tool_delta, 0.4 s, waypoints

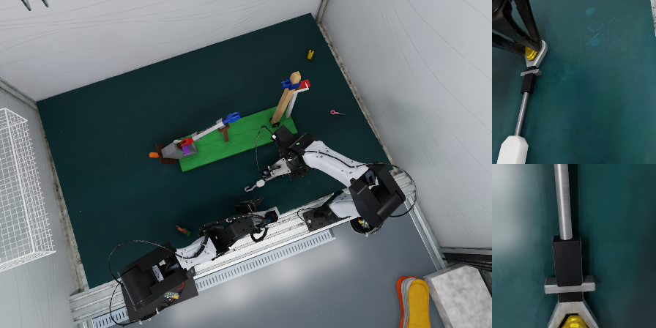R 156 1070 252, -3 100 -2, -37 1 93, 18. L 58 1046 121, 63 52 58, 42 40 -82, 51. Camera 1093, 0 97 25, 100 0 0

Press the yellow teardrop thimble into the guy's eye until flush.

R498500493500500500516 L500500500500500500501
